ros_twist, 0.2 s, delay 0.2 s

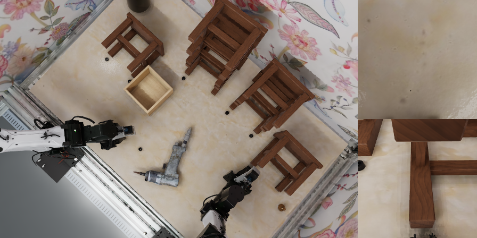R 417 -308 18, 89 -7 -46, -8 -100 1, 14. L 190 148 16, 38 -32 -87, -63 -77 1, 33. Camera 277 -71 1146, 10 8 -99, 67 -74 0

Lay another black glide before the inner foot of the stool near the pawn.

right_twist: {linear: {x: 0.005, y: 0.001, z: 0.005}, angular: {x: 0.00, y: -0.03, z: 0.01}}
right_gripper: {position: 0.027}
left_twist: {linear: {x: -0.002, y: -0.005, z: 0.000}, angular: {x: -0.02, y: 0.01, z: -0.02}}
left_gripper: {position: 0.009}
